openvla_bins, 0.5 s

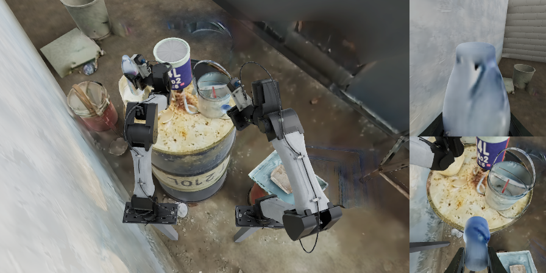R 92 -84 808, -46 -18 87, 78 -54 30, 25. L -316 -283 1042, -87 -44 23, 49 -77 40, 61. Camera 1861, 0 -47 -88

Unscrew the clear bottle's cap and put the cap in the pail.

128 128 128 128 128 128 0 128 136 143 127 128 127 60
